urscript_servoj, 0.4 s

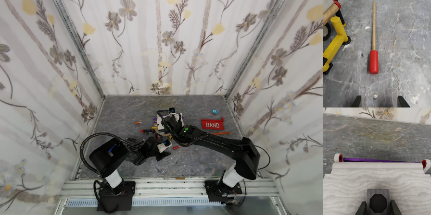R joints 55 94 73 -25 37 31, 332 -8 193, 80 10 -59, 14 -99 3, 27. L joints -44 96 22 37 21 13, 212 9 28, 26 -79 -56, -94 -33 3, 41. Camera -127 63 893, 64 -2 -77, -1 -100 1
servoj([0.9601, 1.6443, 1.2789, -0.4389, 0.6440, 0.5421]) # right
rq_move(182) # right
servoj([-0.7672, 1.6718, 0.3882, 0.6500, 0.3737, 0.2299]) # left
rq_move(145) # left

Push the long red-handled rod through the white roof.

servoj([0.9623, 1.6344, 1.2852, -0.3727, 0.7343, 0.5405]) # right
rq_move(219) # right
servoj([-0.7802, 1.6967, 0.4080, 0.7161, 0.3418, 0.2105]) # left
rq_move(142) # left
